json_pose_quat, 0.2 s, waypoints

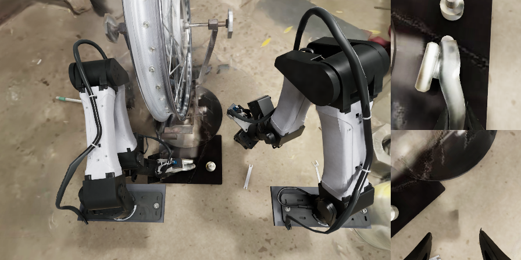R 259 -89 106, 29 33 -90, 75 -67 -1, 57. L 133 173 37, 5 -55 -84, -99 -10 1, 19. Camera -14 27 857, 36 7 -93, 2 -100 -6
{"right": {"position": [0.259, -0.089, 0.106], "rotation": [0.095, -0.889, -0.397, -0.205], "gripper": 0.057}, "left": {"position": [0.133, 0.173, 0.037], "rotation": [0.195, 0.712, -0.641, 0.211], "gripper": 0.019}}

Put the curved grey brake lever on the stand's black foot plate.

{"right": {"rotation": [0.095, -0.890, -0.397, -0.205], "gripper": 0.058}, "left": {"position": [0.138, 0.170, 0.028], "rotation": [0.198, 0.711, -0.636, 0.223], "gripper": 0.000}}
